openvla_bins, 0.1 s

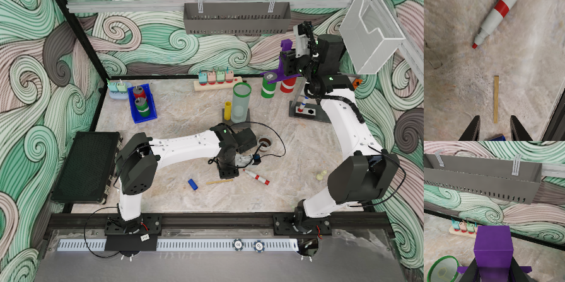R 250 -294 758, -30 -62 72, 95 -28 15, 28. L 63 117 847, 13 49 86, 13 85 -50, 32. Camera 876, -2 -51 -86

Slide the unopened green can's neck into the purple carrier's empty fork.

126 119 134 125 134 135 0 131 127 128 129 129 128 85
